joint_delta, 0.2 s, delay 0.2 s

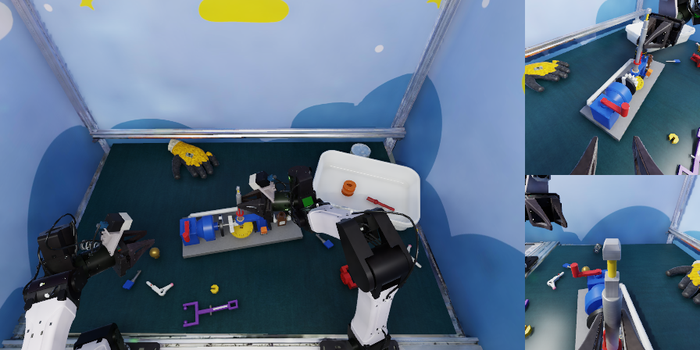R joints 22 107 58 29 -64 -19, 359 -4 172, 6 99 -15, 100 -6 0, 14. L joints 18 42 32 -32 56 36, 233 235 198, 65 -66 -38, -71 -70 -1, 33. Camera -125 -58 883, 64 -1 -77, -1 -100 0

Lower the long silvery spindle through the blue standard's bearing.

R502530495519502490486 L500500500500500500501
